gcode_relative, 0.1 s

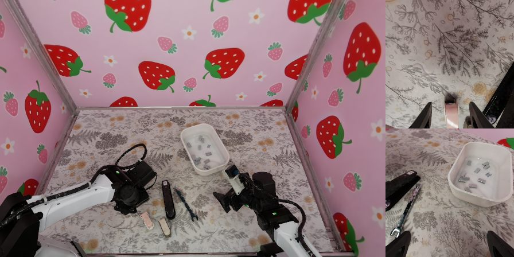R 239 -178 122, 62 58 -53, 67 -74 -1, 95. L 204 150 70, 18 4 -98, 55 -83 7, 48. Camera -121 -59 885, 64 0 -77, -1 -100 0

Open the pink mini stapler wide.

T1 G91 G1 X0.2 Y-0.4 Z-0.1
T2 G91 G1 X-2.7 Y-3.7 Z-0.8 A-0.2 B0.5 C0.3 S47.7
